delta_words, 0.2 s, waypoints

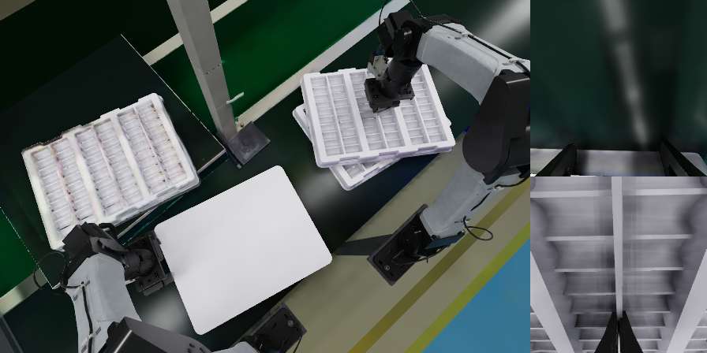R 290 670 367, 1 100 -6, 99 -1 13, 4. L -245 717 -14, 15 99 4, -47 4 88, 76. Camera 733, 0 96 26, 100 0 0

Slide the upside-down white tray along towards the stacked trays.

R right 3 up 19 near 2 tipaway 3 ccw 20 tipleft 1 close 4 L right 1 up 6 away 5 tipaway 1 ccw 1 tipleft 1 close 1
